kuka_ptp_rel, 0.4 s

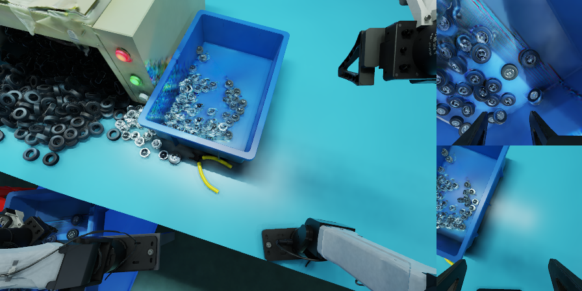R joints -13 77 98 -84 -7 -12, 275 -274 307, 47 2 -89, 1 -100 -2, 92. L joints 81 126 47 -12 0 32, 41 508 -137, -1 -1 -100, 76 -65 0, 49. Camera 59 -7 554, 36 -4 -93, -5 -100 3

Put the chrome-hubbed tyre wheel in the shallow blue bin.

L: PTP_REL {A1 0.35, A2 0.08, A3 0.12, A4 -0.01, A5 0.14, A6 0.03}
L: GRIP(49.1)
